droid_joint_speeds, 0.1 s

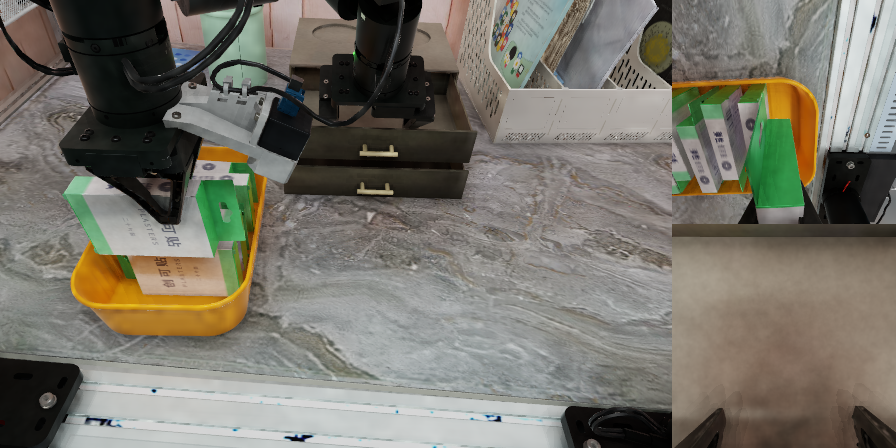R joints 42 113 85 -42 17 36, 360 -34 81, 42 2 -91, 6 -100 1, 83. L joints -58 74 63 -77 0 30, 110 127 148, 1 -2 -100, -100 -3 -1, 17. Camera -163 -16 397, 73 3 -69, 7 -100 3

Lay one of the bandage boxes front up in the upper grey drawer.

[0.08, -0.12, -0.16, 0.02, 0.03, 0.08, 0.10, 0.20, -0.09, 0.25, 0.04, 0.26, -0.07, 0.85]
